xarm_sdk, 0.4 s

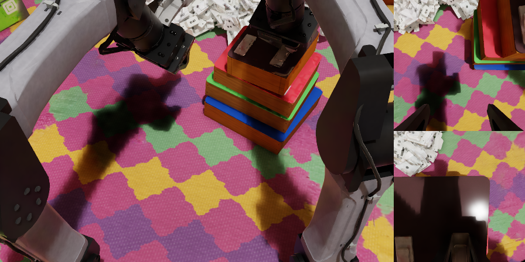R 379 -160 218, 27 -24 -93, -52 -85 7, 21. L 351 56 220, 40 -25 -88, -53 -85 0, 71. Camera -124 -3 710, 54 1 -84, 1 -100 0
right.set_servo_cartesian([378.7, -159.8, 218.2, 175.9, -20.8, -30.1])
right.set_gripper_position(193)
left.set_servo_cartesian([350.8, 56.4, 219.6, 179.9, -28.4, -31.9])
left.set_gripper_position(655)

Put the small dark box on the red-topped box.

right.set_servo_cartesian([378.0, -157.6, 213.6, 179.4, -21.5, -31.0])
right.set_gripper_position(0)
left.set_servo_cartesian([350.7, 56.4, 219.6, 179.9, -28.4, -31.9])
left.set_gripper_position(661)
